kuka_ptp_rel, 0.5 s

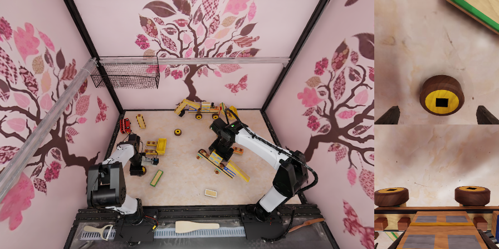R joints 34 97 83 -72 -8 74, 255 -107 151, -1 16 -99, -64 -76 -12, 63. L joints 5 88 50 -51 0 93, 246 325 44, 2 0 -100, -100 -4 -2, 79. Camera -123 63 887, 63 -1 -77, -2 -100 0

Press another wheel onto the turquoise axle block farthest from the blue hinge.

R: PTP_REL {A1 0.12, A2 -0.01, A3 0.15, A4 0.10, A5 0.43, A6 -0.17}
R: GRIP(49.6)
L: PTP_REL {A1 -0.03, A2 0.14, A3 0.31, A4 -0.26, A5 0.24, A6 -0.06}
L: GRIP(79.7)
